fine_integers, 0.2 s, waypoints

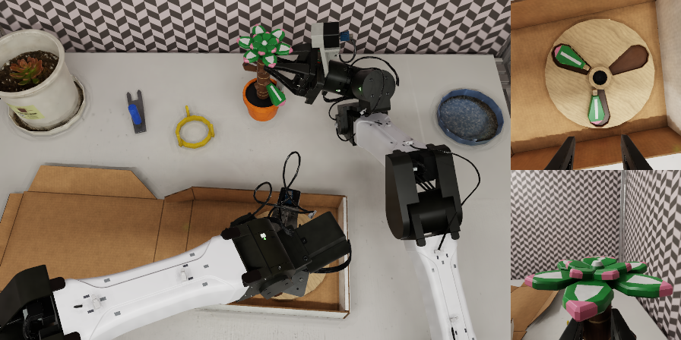R 558 -28 192, 8 96 25, 100 -8 -2, 24. L 213 -35 107, 31 -8 -95, -24 -97 0, 41. Camera -1 -5 851, 46 1 -89, 1 -100 0
55791,-2847,19239,-10824,-9704,-13729,2392,21278,-3511,10722,30359,-3746,4957,4098

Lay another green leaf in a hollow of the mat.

55788,-2846,19228,-10833,-9708,-13713,1168,21067,-3558,7184,31030,-3047,3331,4404
